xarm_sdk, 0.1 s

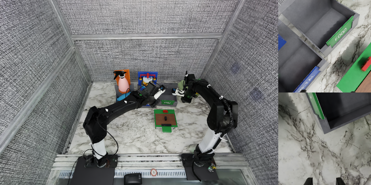R 388 -284 140, 24 -1 -97, 87 -44 22, 26. L 342 -51 213, 54 -45 -71, -77 -61 -20, 47. Camera -156 56 856, 66 1 -75, -1 -100 -2
right.set_servo_cartesian([387.7, -283.8, 140.2, 167.1, -5.8, 64.4])
right.set_gripper_position(234)
left.set_servo_cartesian([342.1, -51.0, 212.7, -164.7, -42.2, -62.0])
left.set_gripper_position(428)

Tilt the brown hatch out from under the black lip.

right.set_servo_cartesian([391.5, -280.0, 149.6, 166.1, -7.6, 64.5])
right.set_gripper_position(240)
left.set_servo_cartesian([310.6, -70.2, 176.1, -169.2, -31.4, -71.7])
left.set_gripper_position(417)
